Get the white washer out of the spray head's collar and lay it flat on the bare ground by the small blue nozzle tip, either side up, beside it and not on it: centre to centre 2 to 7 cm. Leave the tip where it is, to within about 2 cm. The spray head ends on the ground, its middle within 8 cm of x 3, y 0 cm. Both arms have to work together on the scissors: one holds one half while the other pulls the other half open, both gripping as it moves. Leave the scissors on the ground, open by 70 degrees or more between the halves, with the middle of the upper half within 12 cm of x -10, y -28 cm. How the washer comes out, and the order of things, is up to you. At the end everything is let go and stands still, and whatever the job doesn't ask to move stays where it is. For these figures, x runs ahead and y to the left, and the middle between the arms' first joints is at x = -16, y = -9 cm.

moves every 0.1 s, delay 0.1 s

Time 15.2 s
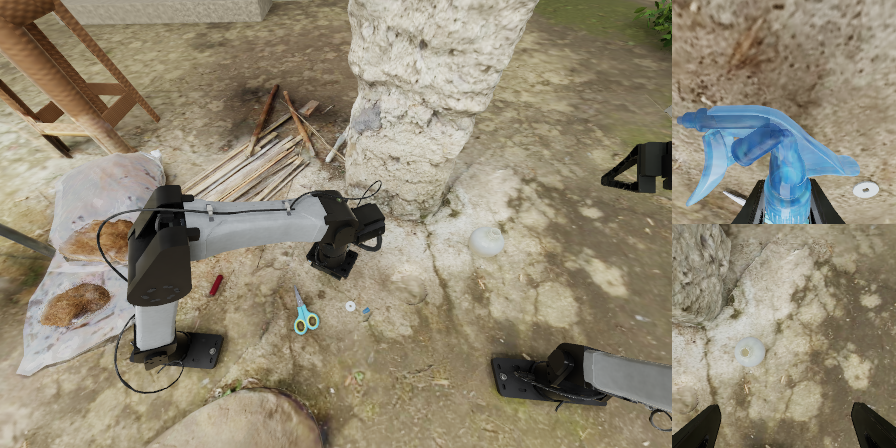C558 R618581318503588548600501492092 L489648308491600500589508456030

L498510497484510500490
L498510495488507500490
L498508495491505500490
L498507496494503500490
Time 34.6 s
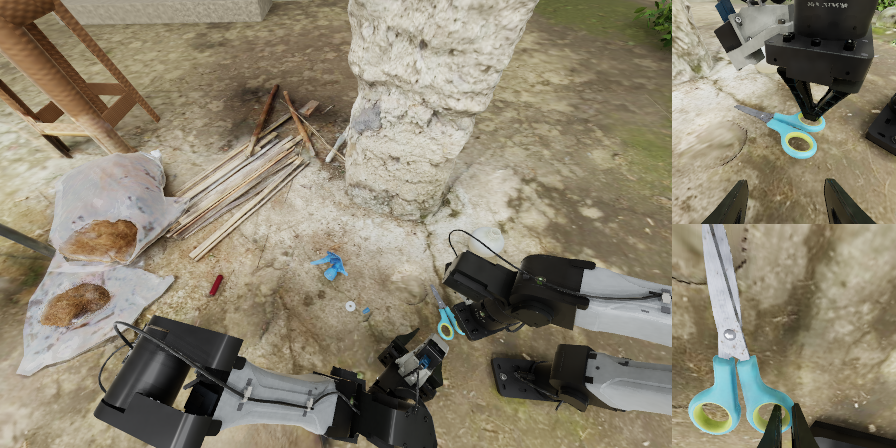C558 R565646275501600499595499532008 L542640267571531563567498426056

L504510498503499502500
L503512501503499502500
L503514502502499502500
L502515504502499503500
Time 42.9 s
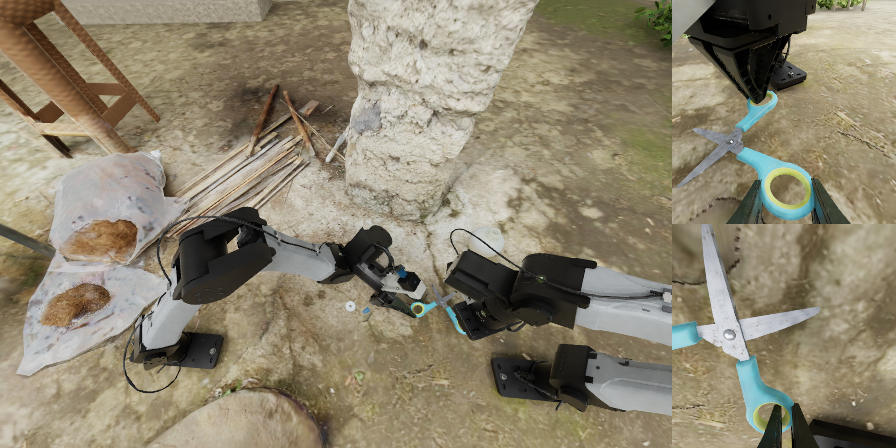C558 R566645275502600498595499531008 L541646283576530442439499421035

L497498501498507500490
L498498500498504500490
L498498500498502501490
L498498499498502501490
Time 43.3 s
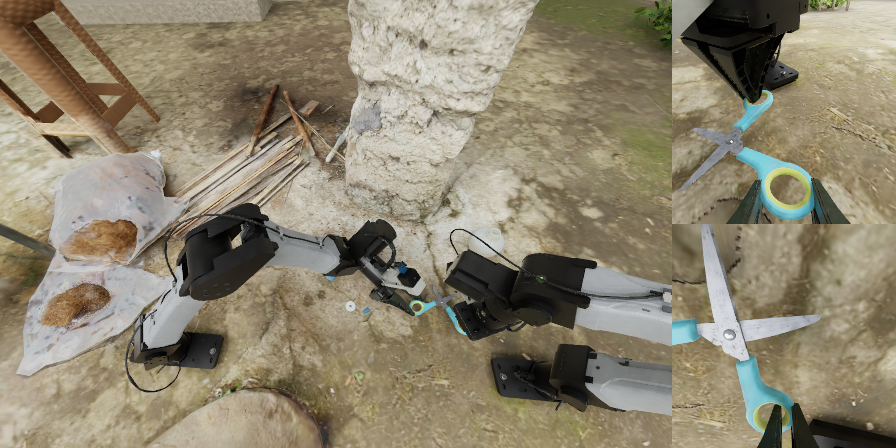C558 R566645275502600498595499531008 L541646284572530437434499425035

L498498499
L499498499
L499498499
L499498500
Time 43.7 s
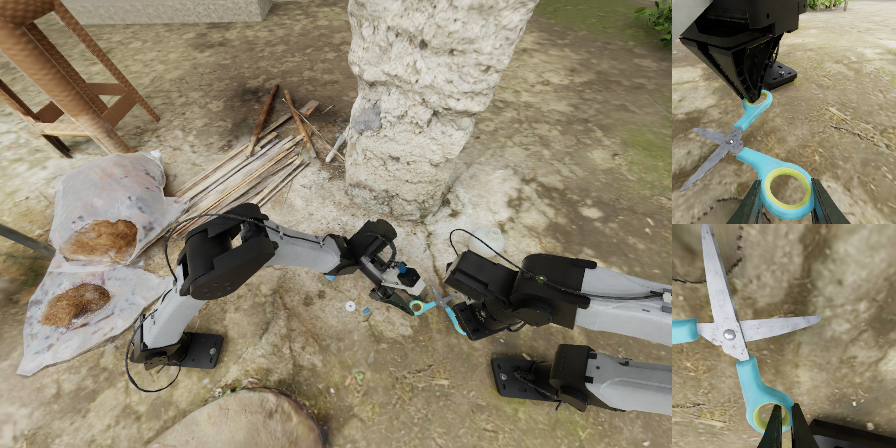C558 R566645275502600498595499532008 L541646284571530436434499425034

hold
hold
hold
hold
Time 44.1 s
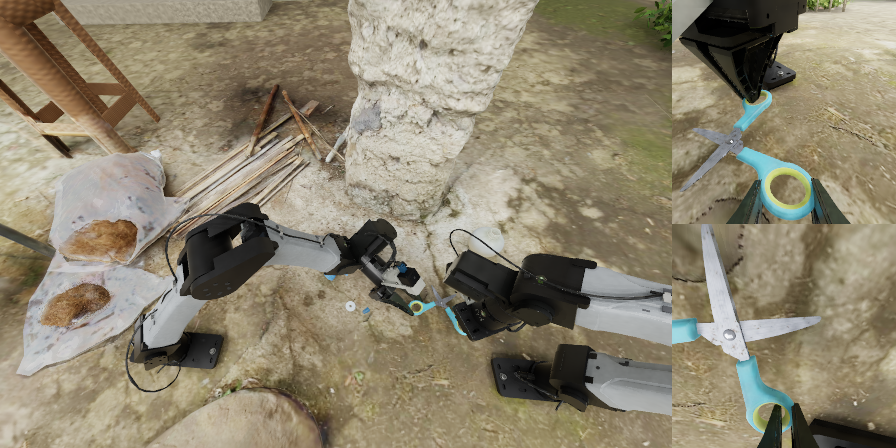C558 R566645274501600498595499532008 L541646284571530436433498426034

L500499500499500500523
L500499500499500500523
L500499500499500500519
R502500500
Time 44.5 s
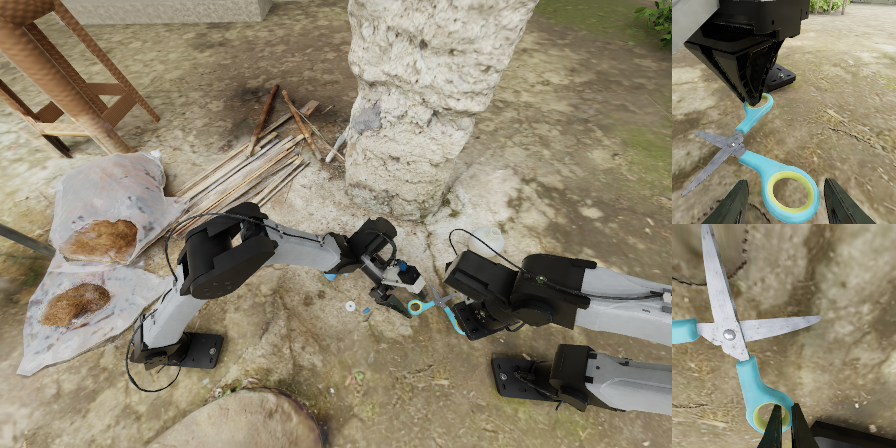C558 R565645275501600498595500532008 L541645284571529435433497426055

L500503499
L500503499
L493497501
L486492503
R501506499 L477486510
R501513499 L471477515
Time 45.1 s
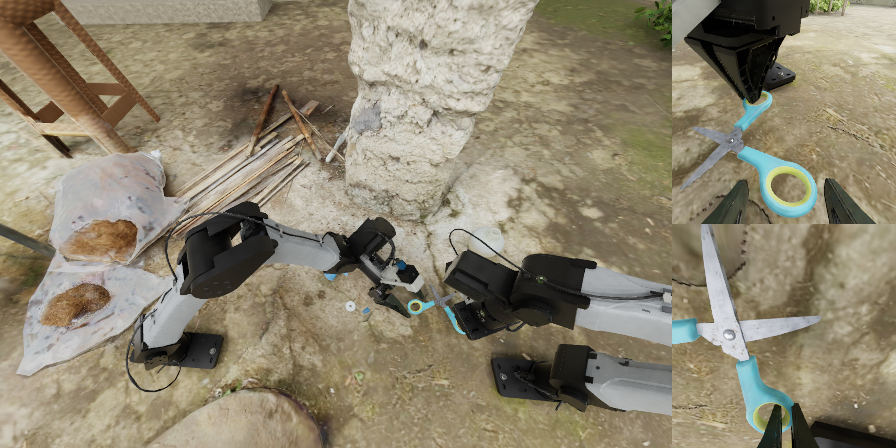C558 R565645275501600499595500532008 L539646285570529435434494425055

R502522499 L468461514503501496500
R506530496 L466453509504501493500
R509526493497500497493 L472459501504502493500
R509521493497500497493 L473465498503503495500
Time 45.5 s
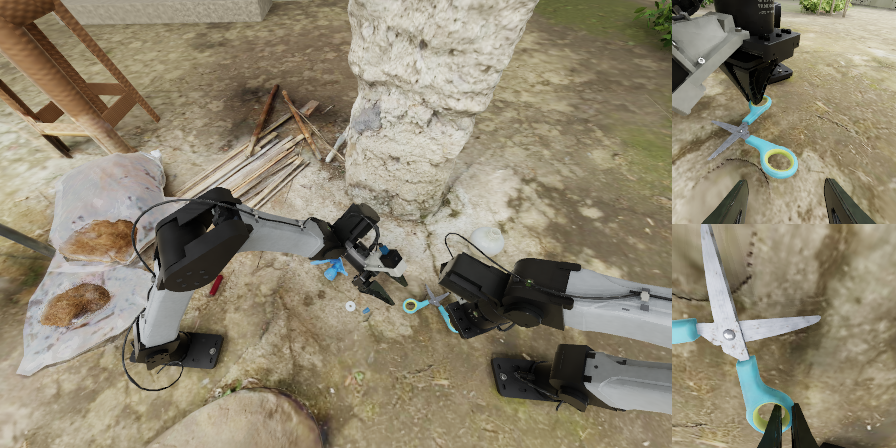C558 R564650276499600500595501532008 L530639290571530437435493424055

R508518495498500498493 L472470497502503497500
R507515495498501497493 L475473498502502496500
R508511494498501497493 L480473499503502495500
R507508495498501498493 L486480496503502496500
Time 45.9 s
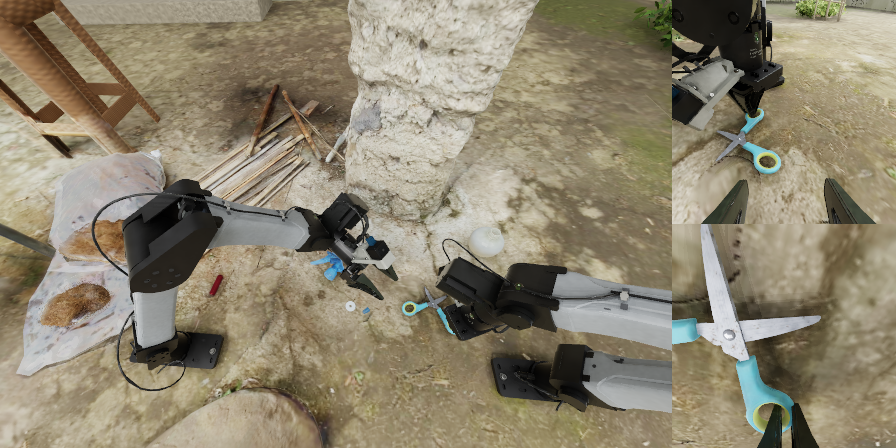C558 R564654276499600500595501532008 L523632291571530436435493425055

R507507495 L490486495503502496500
R507507495498500498515 L492490495502501497500
R507507495498500498515 L492491495
R505505496499500498511 L493490495
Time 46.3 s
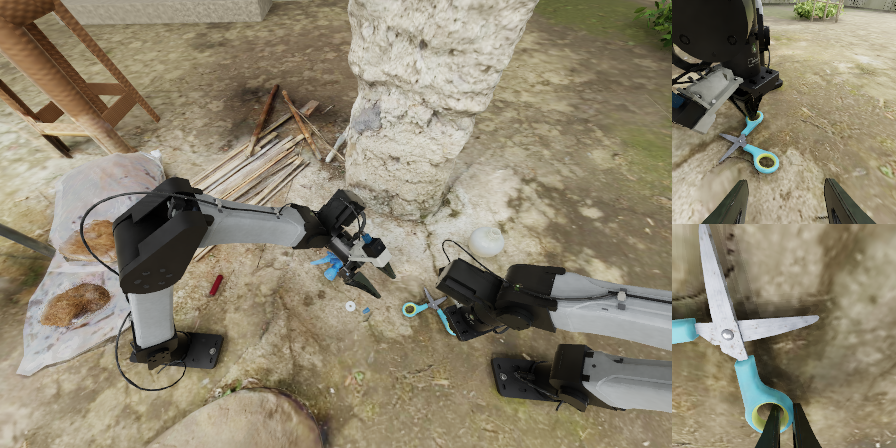C558 R565655276500600499595500532016 L522631291571529436434494425055

R503503497 L494489496502501497500
R502502498 L496489497502501497500
R502502498 L497494498
R495489504501500503500 L498499499
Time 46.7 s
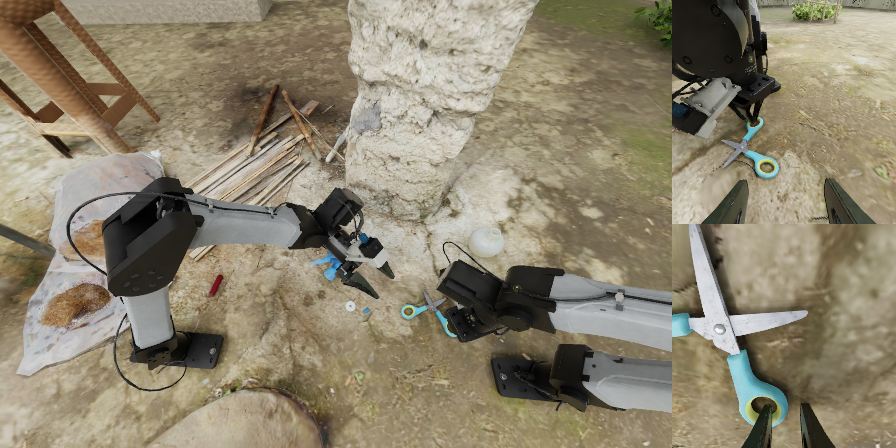C558 R565655275501600499595499532021 L521628290571529436434497425056

R487476509504500506500 L498502499
R485475511504500507500
R484462512505500507500
R489454508504500505500
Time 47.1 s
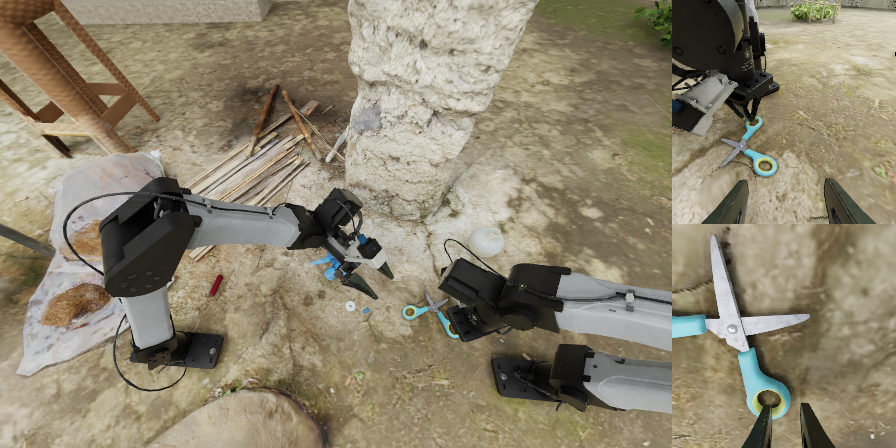C558 R565652275501600499595500532021 L520628290571529435433497426056

R489461508504500506500
R495461510504500506500
R505462508502500503500
R506460510503500504500
